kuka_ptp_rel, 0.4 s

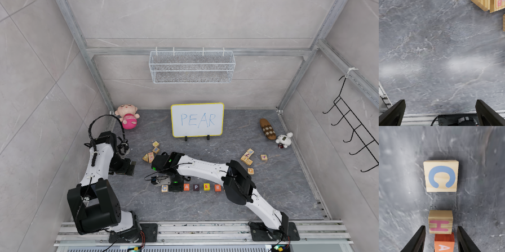R joints 66 138 120 -72 0 -25, 191 121 29, -1 0 -100, 100 0 -1, 40. L joints 16 82 63 -71 -1 21, 228 374 107, -1 0 -100, -9 -100 0, 93. Camera -124 72 884, 63 -1 -77, -1 -100 1

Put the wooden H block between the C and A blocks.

R: PTP_REL {A1 -2.07, A2 -6.78, A3 -2.27, A4 -4.72, A5 0.05, A6 -0.05}
R: GRIP(41.3)
L: GRIP(93.4)
